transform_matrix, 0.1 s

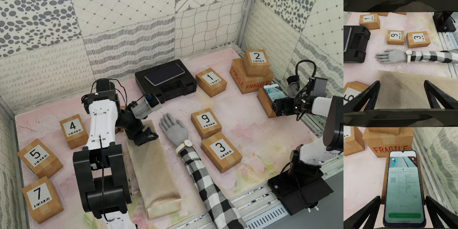R 264 -454 73, 68 -14 -72, -21 -98 -1, 91. L 316 113 187, -1 -69 -72, -100 0 2, 91. Camera -186 270 909, 56 -27 -78, -43 -90 0
right matrix: 0.700 -0.213 0.681 0.264 -0.161 -0.977 -0.140 -0.454 0.695 -0.012 -0.718 0.073; gripper: 0.091
left matrix: 0.018 -1.000 -0.014 0.316 -0.720 -0.004 -0.694 0.113 0.694 0.023 -0.720 0.187; gripper: 0.091

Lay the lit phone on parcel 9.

right matrix: 0.699 -0.215 0.682 0.264 -0.162 -0.977 -0.142 -0.454 0.697 -0.011 -0.717 0.073; gripper: 0.088
left matrix: 0.020 -1.000 -0.015 0.316 -0.721 -0.004 -0.693 0.113 0.693 0.025 -0.720 0.187; gripper: 0.092
